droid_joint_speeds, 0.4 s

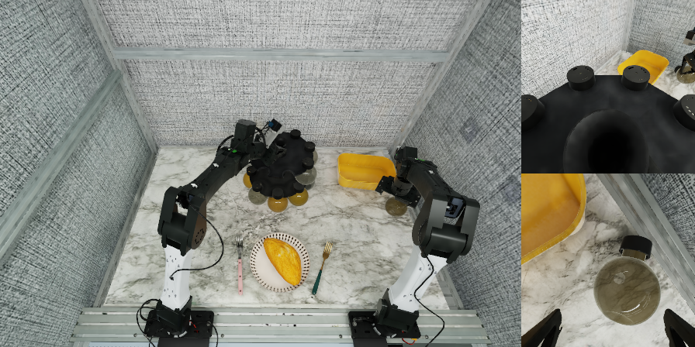R joints -15 113 88 -51 12 21, 407 -448 92, 18 -27 -95, -62 -78 10, 93. L joints -22 120 105 -11 31 14, 519 -7 245, 50 -77 -39, -83 -55 2, 37. Camera -126 66 888, 63 0 -77, 0 -100 0

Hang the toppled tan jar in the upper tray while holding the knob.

[0.00, 0.01, 0.01, -0.02, 0.01, 0.01, 0.00, 0.00, 0.00, 0.00, 0.00, 0.00, 0.00, 0.66]
